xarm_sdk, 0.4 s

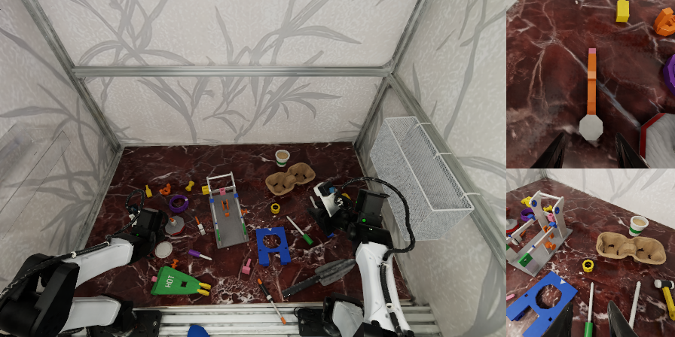R 283 -262 200, 67 55 -50, 63 -77 0, 35. L 281 304 39, 56 34 -76, 51 -86 -1, 48. Camera -121 -72 892, 63 0 -78, -1 -100 0
right.set_servo_cartesian([283.5, -262.2, 200.1, 179.5, -59.8, 39.8])
right.set_gripper_position(317)
left.set_servo_cartesian([281.0, 303.6, 38.7, -179.5, -40.7, 30.5])
left.set_gripper_position(437)

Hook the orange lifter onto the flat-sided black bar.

right.set_servo_cartesian([283.5, -262.1, 200.1, 179.5, -59.7, 39.7])
right.set_gripper_position(313)
left.set_servo_cartesian([289.2, 306.1, 22.0, -179.8, -39.4, 29.7])
left.set_gripper_position(441)
